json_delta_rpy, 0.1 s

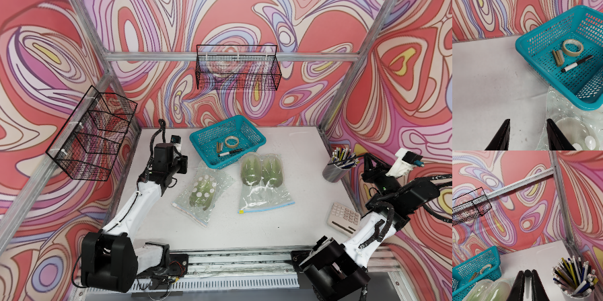R 253 -440 334, 100 6 2, 6 -93 -35, 6. L 367 242 190, 79 -13 -60, -17 -99 0, 37. Camera -141 67 862, 63 -2 -77, -3 -100 1

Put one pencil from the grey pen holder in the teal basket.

{"right": {"position": {"x": 5.2, "y": 23.0, "z": -3.6}, "rotation": {"roll": 3.0, "pitch": 1.7, "yaw": 2.3}, "grip": 0.00}, "left": {"grip": 0.41}}
